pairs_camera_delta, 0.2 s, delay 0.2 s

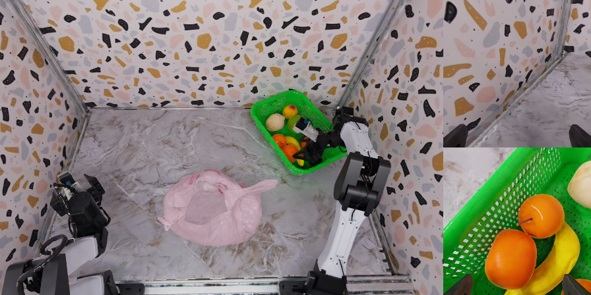R 294 1 1015, -62 22 75, 44 -69 57, 85. L -478 123 853, -67 -50 55, 74 -50 46, 94. Camera 924, 1 -56 -83

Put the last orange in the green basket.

R: position x=+39 y=-29 z=-93 rotation rx=-4.9 ry=+26.4 rz=+20.9 grip=+9 | L: position x=+0 y=+0 z=+0 rotation rx=+0.0 ry=+0.0 rz=+0.0
